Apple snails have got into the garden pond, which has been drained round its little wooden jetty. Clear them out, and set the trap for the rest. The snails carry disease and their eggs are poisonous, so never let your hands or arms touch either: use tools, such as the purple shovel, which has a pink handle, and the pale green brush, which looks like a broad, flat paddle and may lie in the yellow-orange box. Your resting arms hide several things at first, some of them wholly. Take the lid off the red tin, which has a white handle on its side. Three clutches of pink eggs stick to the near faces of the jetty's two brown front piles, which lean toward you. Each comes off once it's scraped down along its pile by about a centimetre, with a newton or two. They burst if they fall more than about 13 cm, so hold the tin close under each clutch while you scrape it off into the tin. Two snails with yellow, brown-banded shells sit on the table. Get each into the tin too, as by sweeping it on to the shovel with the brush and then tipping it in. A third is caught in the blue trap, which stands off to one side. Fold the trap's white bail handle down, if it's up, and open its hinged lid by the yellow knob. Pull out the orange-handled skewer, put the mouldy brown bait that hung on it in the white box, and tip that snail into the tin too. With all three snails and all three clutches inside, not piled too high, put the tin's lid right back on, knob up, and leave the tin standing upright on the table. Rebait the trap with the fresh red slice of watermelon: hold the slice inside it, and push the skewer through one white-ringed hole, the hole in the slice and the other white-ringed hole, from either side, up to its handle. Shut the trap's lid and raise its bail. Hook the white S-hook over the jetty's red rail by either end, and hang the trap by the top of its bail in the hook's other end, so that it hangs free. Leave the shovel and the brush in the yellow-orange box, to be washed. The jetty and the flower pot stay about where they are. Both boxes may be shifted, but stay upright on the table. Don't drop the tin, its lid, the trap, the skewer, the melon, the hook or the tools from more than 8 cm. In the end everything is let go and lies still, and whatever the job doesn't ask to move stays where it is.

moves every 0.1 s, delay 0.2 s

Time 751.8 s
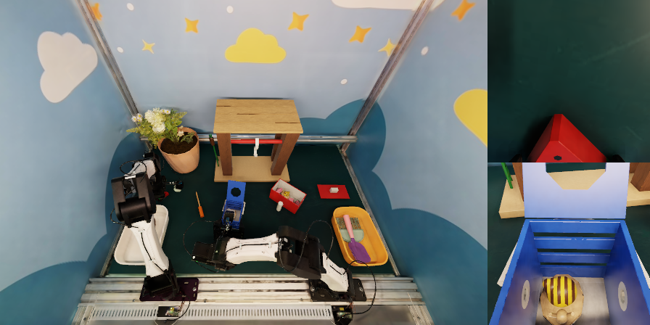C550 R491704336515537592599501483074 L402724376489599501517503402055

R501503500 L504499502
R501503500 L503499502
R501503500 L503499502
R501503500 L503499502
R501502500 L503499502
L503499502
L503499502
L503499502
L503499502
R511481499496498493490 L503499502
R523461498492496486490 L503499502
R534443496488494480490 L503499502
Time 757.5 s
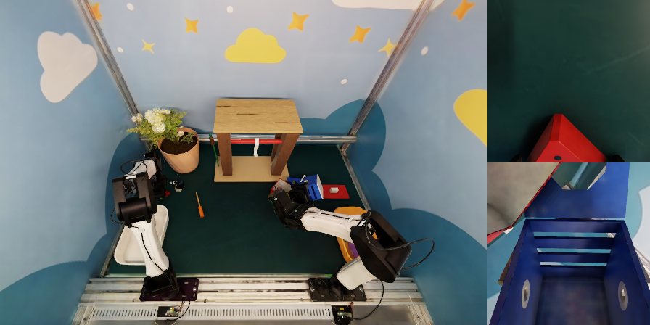C550 R575685360563520575457429556074 L403724377490599503517504401055

R488494508500495494490
R490494507502497499490
R491496506502497501490
R492498505501497502490
R492499504502497502490
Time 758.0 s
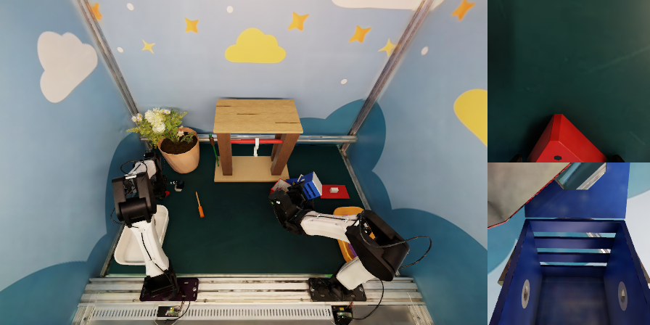C550 R573684362562516577446437556074 L403724377489599503517505402054

R493500504501498502490
R494501503
R497501502
R498500502
R498499502
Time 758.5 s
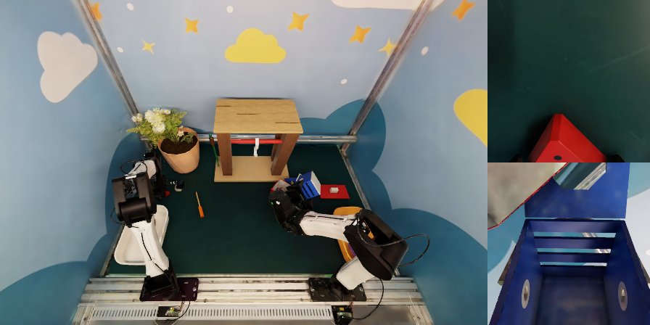C550 R572684362561515578445437555074 L403724377489599503517505402054

R498499502
R498499502
R498499502
hold
hold
hold
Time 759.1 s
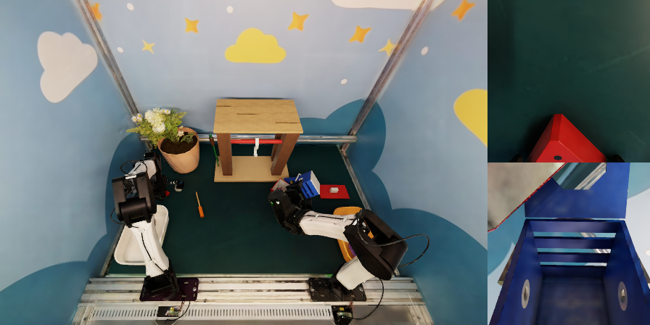C550 R571684363560516578446435554074 L403724377489599503517505402054

hold
hold
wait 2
R503498498504503507490
R506497496507506513490
R509495495509509519490
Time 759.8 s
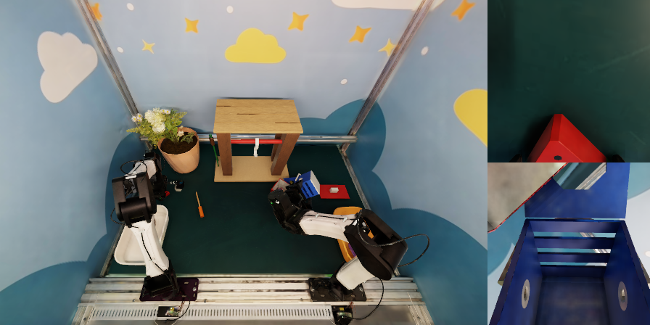C550 R571684363560516578447435554074 L403724377489599503517505402054

R512494493510511522490
R515495491510512523490
R517496488510512523490
R519497487510513523490
R518497487511513523490
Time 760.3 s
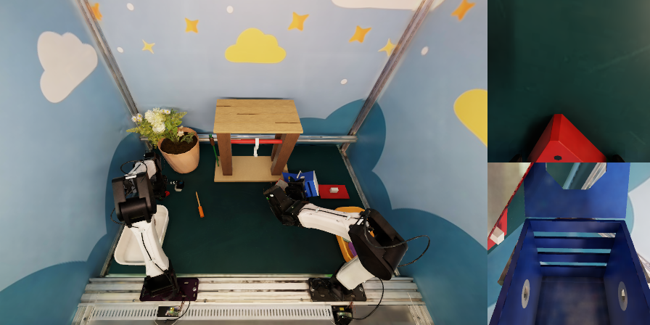C550 R572683362563524574471419551074 L403724377489599503517505402054

R516496488511513524490
R515496488512513524490
R515496488512513524490
R514496488512513524490
R513496488512513524490
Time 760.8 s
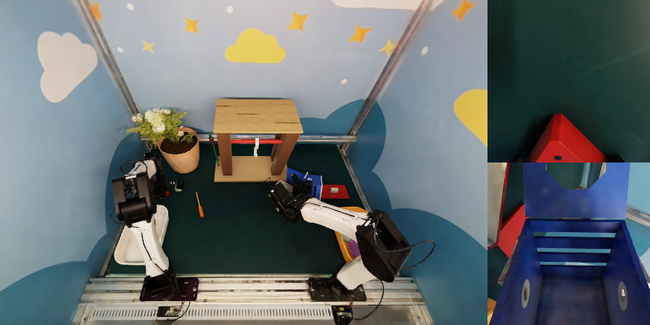C550 R575683359564535568503410544074 L403724377489599503517504402054

R511495487512513524490
R502492477511508525490
R494489466510504526490
R495490471507502519490
R492495466506500518490
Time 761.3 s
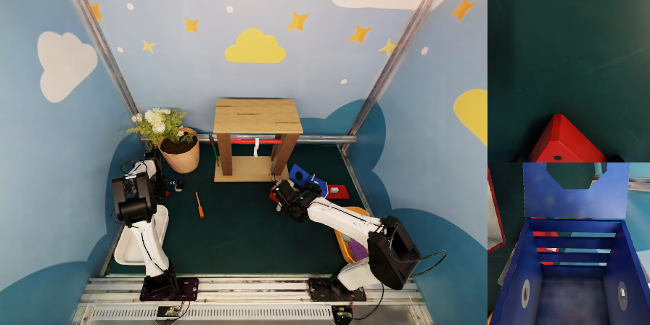C550 R577681354559547566536412530074 L403724377489599503517504402054

R492501462504500517490
R494503466502499513490
R494499464503499515490
R494498462504500517490
R496501467503500513490
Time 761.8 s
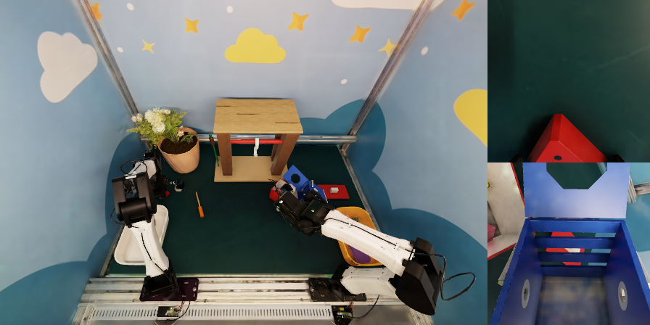C550 R570677343545553572555420525074 L403724377489599503517504402054

R495500465503500515490
R495500463504501516490
R496501468503500513490
R493503471504501515490
R490506473505502517490
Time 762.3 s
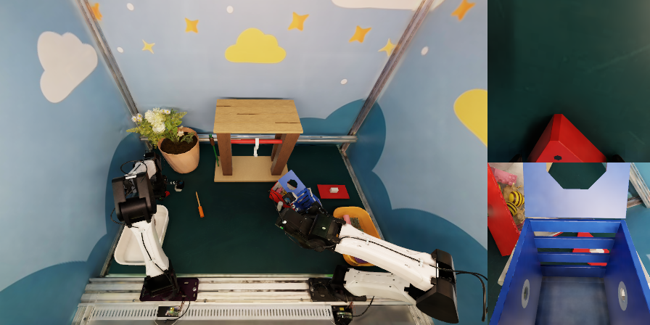C550 R563675330526558577570434526074 L403724377489599503517504402054

R479513478506500519490
R473517486507500521490
R483515495506502517490
R478516503507502517490
R471518509508501517490
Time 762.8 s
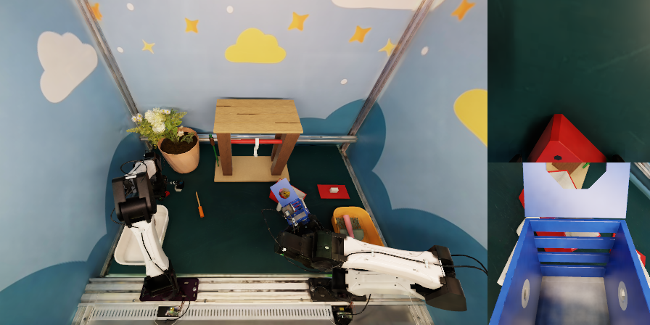C550 R554679322511559580583450526074 L403724377489599503517504402054

R465521512508500517490
R460522514509499517490
R458520515509498519490
R457519515510497519490
R468510512508498515490
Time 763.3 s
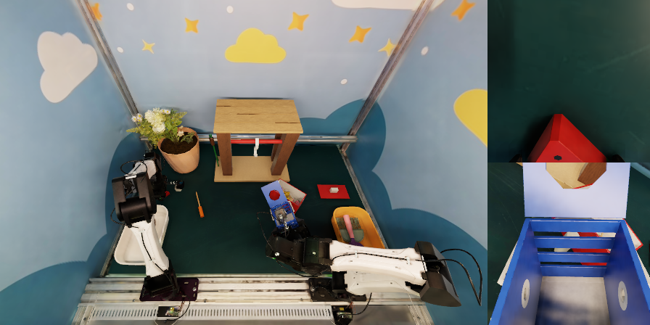C550 R542688325500556583591465524074 L403724377489599503517504402054

R467509512508498516490
R464510513508498517490
R460517514509497518490
R471513511507498514490
R469509511507498516490
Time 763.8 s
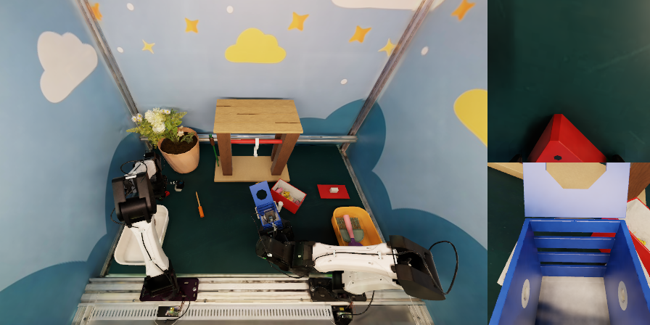C550 R529696328489549586595479525074 L403724377489599503517505402054

R465506513508498519490
R461512514508497520490
R472510511507498516490
R479509508506498514490
R484506507506499513490
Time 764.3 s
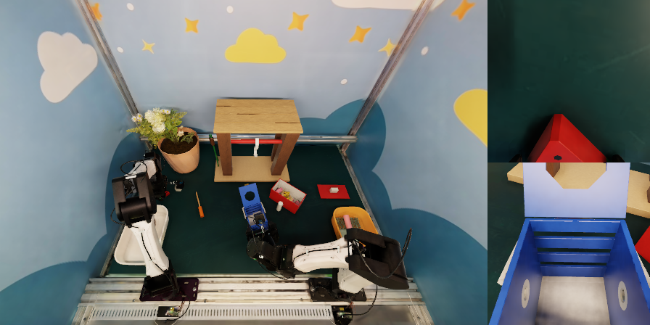C550 R517705331479543588596491527074 L403724377489599503517505402054

R488510506505499511490
R494510504504499508490
R497507503503499506490
R498505503503500506490
R500504502502500504490
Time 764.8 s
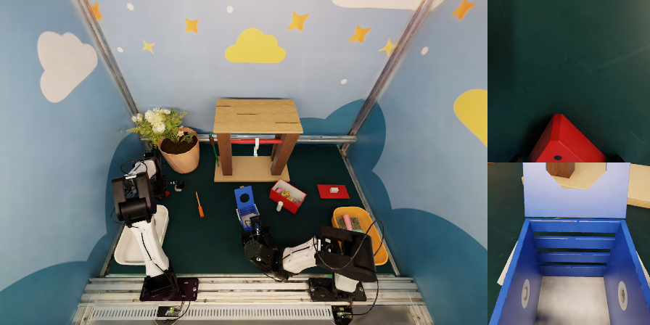C550 R512710332475538589596499528074 L403724377489599503517505402054

R502503502502500503490
R503500502
R504502502
R505506501
R505509501
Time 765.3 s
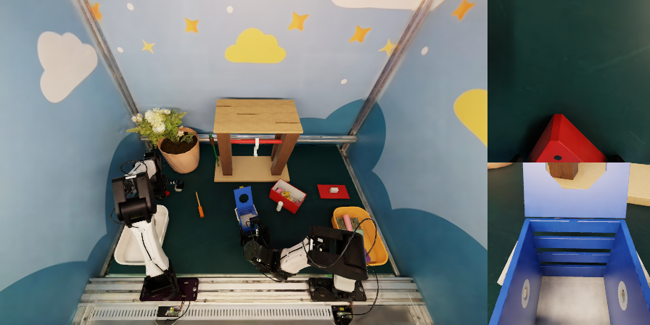C550 R510711333473536589596502528074 L403724377489599503517505402054

R505510501
R505507501
R505504501
R506503500
R507504500
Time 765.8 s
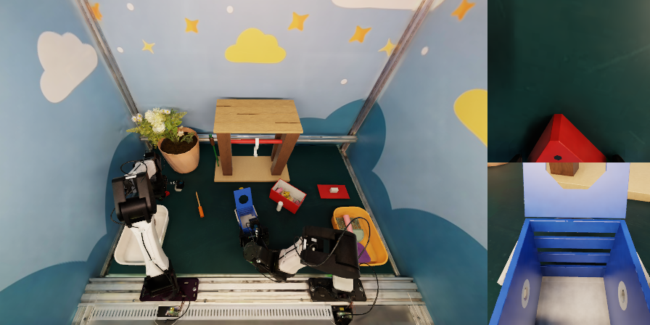C550 R510714333473535590596502528074 L403724377489599503517505402054

R507504500
R507504500
R506504500
R505504500
R504504500
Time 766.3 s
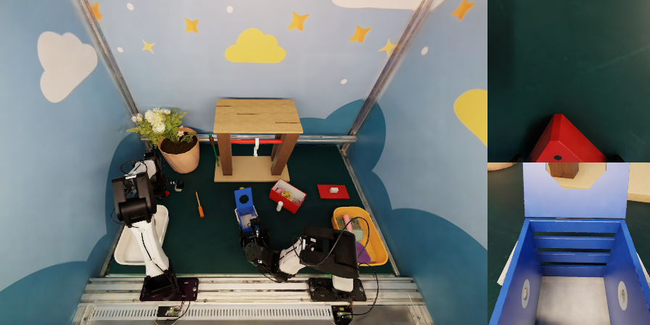C550 R510714333472534590596504528074 L403724377489599503517505402054

R503504500
R502504500
R502504500
R502504500
R502504500
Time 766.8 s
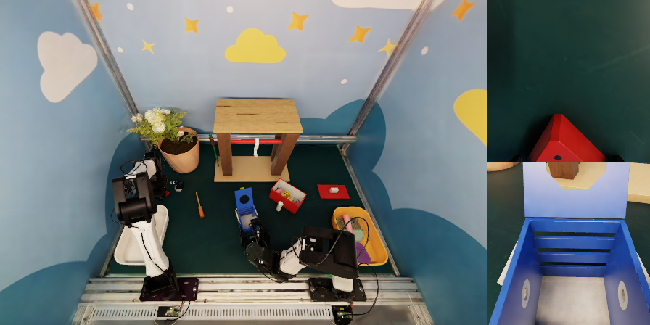C550 R511714333472534590596503528074 L403724377489599503517505402054

R502504500
R502504500
R502504500
R502504500
R502503500
R502503500499500498518 L500500500500500500517
R502503500499500498518 L500500500500500500517
R501502499499500499514 L500500500500500500513
R495495499
R493492499501499505500
R494491500501499505500
